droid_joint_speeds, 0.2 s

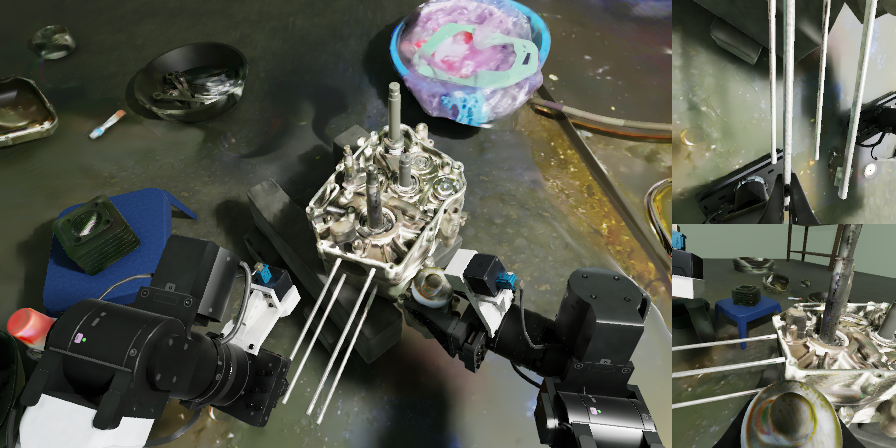R joints -4 44 26 -2 -60 -21, 239 -57 249, 52 84 -16, 85 -52 7, 47. L joints -12 52 63 -88 17 6, 130 110 221, 16 -33 -93, -36 -89 26, 5. Camera -15 -7 738, 58 10 -81, 6 -99 -8

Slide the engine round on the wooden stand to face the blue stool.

[0.07, -0.02, -0.03, 0.08, 0.09, 0.08, 0.98, 0.02, 0.02, 0.02, -0.02, -0.05, 0.06, 1.00]
